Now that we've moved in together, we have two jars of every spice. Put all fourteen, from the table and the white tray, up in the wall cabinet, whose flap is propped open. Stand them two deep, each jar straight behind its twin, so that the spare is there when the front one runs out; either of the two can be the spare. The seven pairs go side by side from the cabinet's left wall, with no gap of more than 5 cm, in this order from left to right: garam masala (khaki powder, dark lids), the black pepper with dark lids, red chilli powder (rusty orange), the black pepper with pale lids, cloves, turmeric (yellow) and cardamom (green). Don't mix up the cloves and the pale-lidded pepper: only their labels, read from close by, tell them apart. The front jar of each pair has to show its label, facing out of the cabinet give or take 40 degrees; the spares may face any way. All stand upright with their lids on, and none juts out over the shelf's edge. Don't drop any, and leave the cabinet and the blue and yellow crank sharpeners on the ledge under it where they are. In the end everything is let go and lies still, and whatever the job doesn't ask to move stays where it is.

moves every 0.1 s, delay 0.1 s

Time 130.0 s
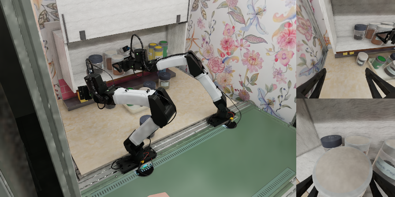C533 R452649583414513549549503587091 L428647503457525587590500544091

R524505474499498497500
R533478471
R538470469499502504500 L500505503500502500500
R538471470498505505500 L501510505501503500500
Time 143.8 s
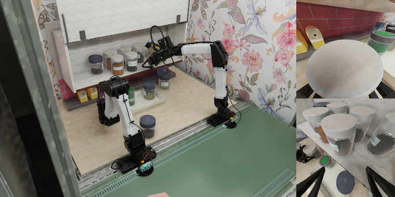C533 R498653590419552527532501595091 L444702543498523597600496503080

R533501503503509506500 L527441496507494505490
R530501504503509507500 L523442499508492505490
R527503506503509507500 L521446502507491504490
R526505507503510507500 L521450504506490503490
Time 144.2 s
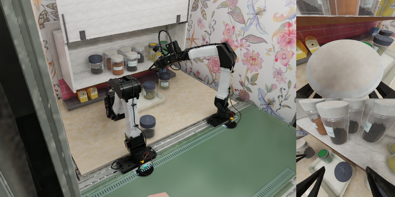C533 R509658589419550532537501593091 L455689542495521598600498506080

R526506507503510506500 L521451506506489502490
R517499506503508505500 L511460503506491502490
R517499508503508506500 L509458507507490502490
R518501509503508506500 L512453512507489502490
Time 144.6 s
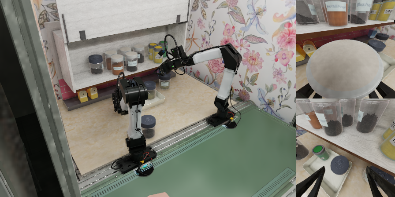C533 R516663590420547538543501590091 L465683544489524597599499511080

R523509508502509505500 L518444517509489503490
R524510509503510505500 L523437520512489503490
R523509509503510506500 L519439520512487502490
R522507510504511507500 L517444519511486501490
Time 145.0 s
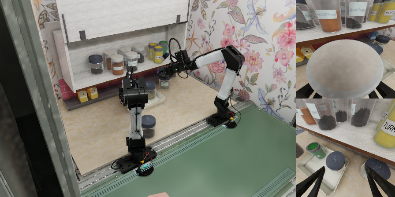C533 R523669591422545543549500587091 L474677549483526595598501517079

R521507511504511507500 L517446521510486501490
R521506511504511507500 L517449523510486500490
R521506512504511507500 L517454523509486500490
R520506512505511507500 L517457523508487499490
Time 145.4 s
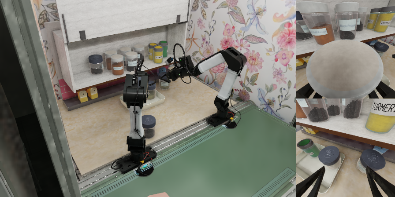C533 R530677593425543550555500583091 L484668557474523594597503526079

R520506512505511507500 L518457524508487499490
R519506511505510507500 L517456524509487499490
R519507512504510507500 L519457525509487499490
R519510513504510506500 L519458525509488498490
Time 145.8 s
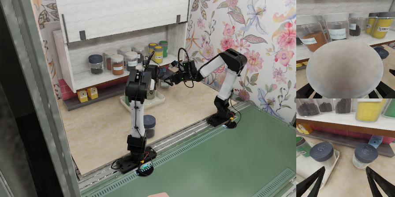C533 R536682595427538557562500579091 L493663567465523591594505534079

R518514513503510506500 L519459524509488498490
R518516512503510505500 L519459524508488498490
R518515511504510505500 L519461524508488498490
R517511511504510505500 L517462523507489497490
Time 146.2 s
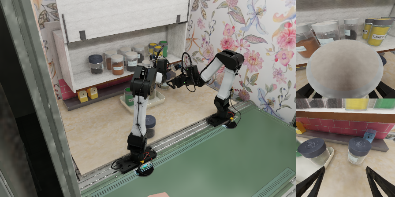C533 R542688597431535563567500574091 L502658577457521588590505543079

R512504510504508505500 L509468514507491497490
R511501510504508505500 L506470510506492498490
R510501509503507505500 L504471508506493498490
R511505508502507504500 L506470510507494498490
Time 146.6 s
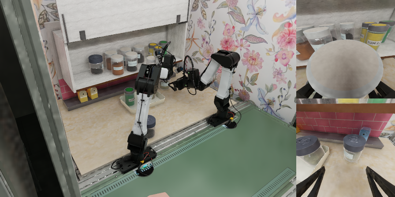C533 R546692599433532568571499570091 L508655583451521585587506549079

R510506507501506503500 L506470509507495497490
R508504506501506503500 L505471506507495497490
R508503505501505503500 L503472505507496497490
R507504504500505502500 L502472504507496497490
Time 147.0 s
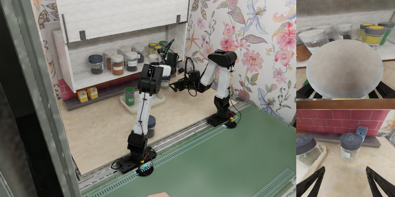C533 R547694600435529570573500568091 L511653587448521583586506552079

R508505504500505502500 L501473504507496497490
R507505504500505502500 L502472504508496497490
R508506504500505502500 L502473503508497497490
R507504504499504501500 L500473501507497498490
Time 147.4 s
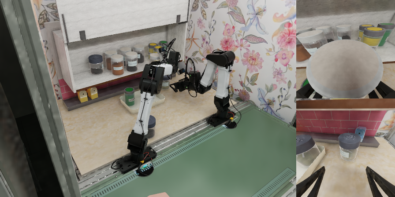C533 R549695600436528571574500567091 L513653589447521582584506553079

R505502504499504501500 L498473500507498498490
R504501503499503501500 L497473499508498497490
R503501503499503501500 L497473499508498497490
R503501503499503501500 L497473499508498497490
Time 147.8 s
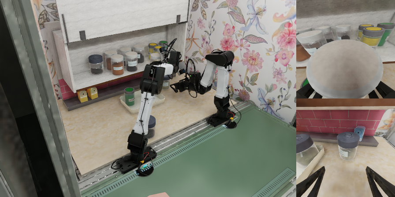C533 R549695601436528572575500566091 L514653590446521582584507554079

R503501502499503501500 L497473499508499497490
R502501502 L497475499507499497490
R501502501 L497480499506499497490
R500502500 L497482499505499498490
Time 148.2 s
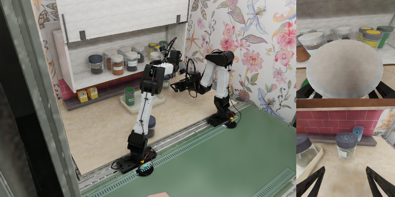C533 R550695601438527574577501564091 L514651590445519582583505555079

L498485498504500498490
L498489498503500499490
L498491498
L498492498
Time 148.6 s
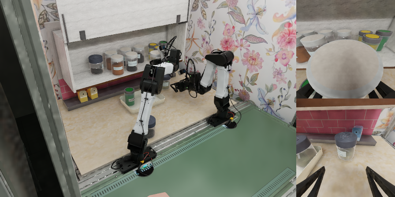C533 R550695602439528574577501564091 L514648590445517582583502555079

L499494498
L499498498
hold
L500504500
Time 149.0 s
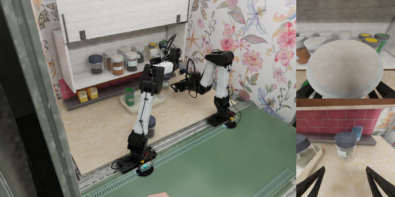C533 R550695602439528574577501564091 L513645590445516582583500555079

L501506500
L500506500
L500506500
L500506500
L501505500
L501503501
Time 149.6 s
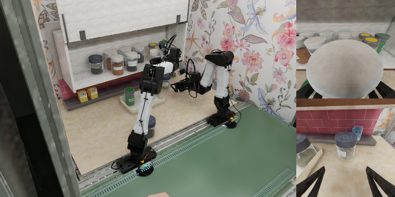C533 R550695602439528574577501564091 L513646589445516582583500555079

L500502501
L500502501
R491503512 L491500512
R482505523 L482498523
R475505531501500501500 L477496532499501501490
R474503532 L475505538
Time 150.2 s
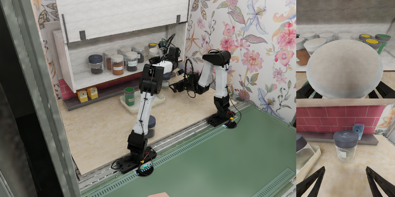C533 R547698605439529574577501564091 L511643592445515582583499556079

R476505531 L479519539497501501490
R476506531 L485530538495503502490
R475505532 L488532538494504502490
R476505530 L488528536495504501490
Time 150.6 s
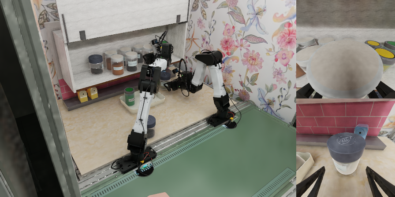C533 R538701615439527574577501563091 L502643601443514581582499557079

R478508528 L486522535497503501490
R483511521 L488518529498502500490
R487512517497499497500 L491519523497502500490
R493509509497499497500 L497524516497503500490
